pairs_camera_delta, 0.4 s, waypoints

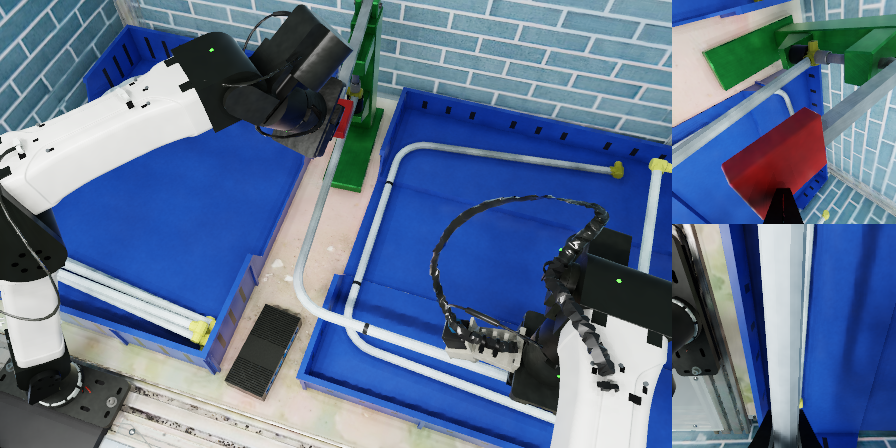R 231 194 616, 3 55 84, 35 -79 51, 13. L -5 -148 715, 37 -8 92, 39 -89 -24, 0. Camera 800, -1 -52 -85

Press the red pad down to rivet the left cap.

R: position x=+0 y=+0 z=+0 rotation rx=+0.0 ry=+0.0 rz=+0.0 grip=-13 | L: position x=-7 y=-9 z=-20 rotation rx=+7.0 ry=+0.6 rz=+0.2
